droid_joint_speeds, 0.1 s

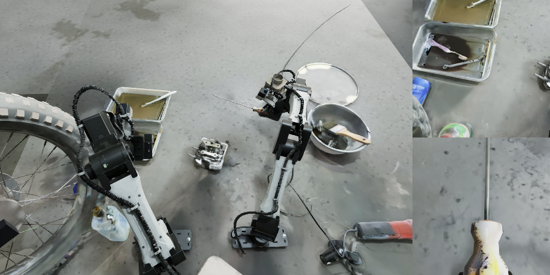R joints -21 146 136 -71 -42 -80, 526 -257 94, 35 58 -74, 88 -47 4, 26. L joints 29 60 96 -84 16 23, 203 232 371, 70 5 -71, 1 -100 -7, 94. Camera -190 20 968, 56 -1 -83, -3 -100 -1

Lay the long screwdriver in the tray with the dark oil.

[0.24, -0.38, -0.46, 0.33, 0.15, 0.24, 1.00, 0.00, 0.00, 0.00, 0.00, 0.00, 0.00, 0.00]
